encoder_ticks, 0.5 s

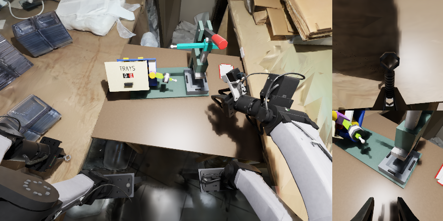R joints -18 60 36 -25 -40 -38, 290 -206 142, 68 46 -57, 57 -82 0, 35. L joints 55 80 43 -52 1 -17, 115 400 28, 1 -1 -100, 95 -31 1, 11. Camera 32 10 599, 41 -4 -91, -6 -100 1
1843,2727,2454,1766,1595,1620,35,2677,2955,2532,1457,2064,1858,11

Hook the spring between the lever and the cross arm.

1843,2727,2454,1766,1595,1620,36,2675,2933,2545,1424,2064,1858,0
